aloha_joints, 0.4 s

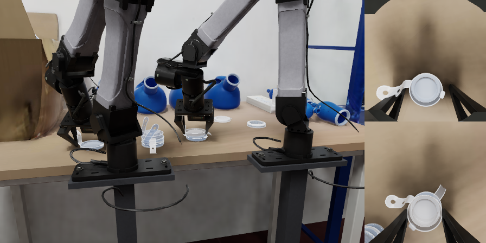R joints 55 94 49 -36 26 69, 219 -5 30, 41 -14 -90, -29 -96 1, 62. L joints 37 73 26 -28 21 49, 203 287 16, 40 -12 -91, -26 -97 2, 89. Camera -577 173 276, 95 -17 -26, -17 -98 0
[0.640, 1.269, 0.462, -0.483, 0.358, 0.850, 0.97, 0.955, 1.641, 0.851, -0.625, 0.446, 1.212, 0.68]

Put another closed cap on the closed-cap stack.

[0.648, 1.269, 0.460, -0.482, 0.361, 0.860, 0.54, 0.943, 1.647, 0.850, -0.627, 0.437, 1.221, 0.54]
